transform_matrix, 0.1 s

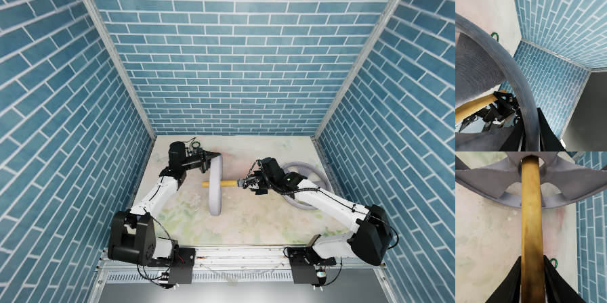R 280 -39 170, 41 50 -76, 87 4 49, 29. L 354 106 281, 40 -91 -15, 44 5 90, 16. Camera -109 75 879, 63 -2 -77, -1 -100 1
right matrix: -0.277 0.870 0.408 0.280 0.863 0.038 0.504 -0.039 0.423 0.492 -0.761 0.170; gripper: 0.029
left matrix: 0.807 0.437 0.397 0.354 0.420 0.046 -0.906 0.106 -0.415 0.898 -0.147 0.281; gripper: 0.016

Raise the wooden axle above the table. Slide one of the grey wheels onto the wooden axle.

right matrix: -0.282 0.862 0.421 0.283 0.864 0.038 0.501 -0.039 0.416 0.505 -0.756 0.173; gripper: 0.000
left matrix: 0.802 0.443 0.401 0.355 0.424 0.051 -0.904 0.108 -0.421 0.895 -0.147 0.280; gripper: 0.000
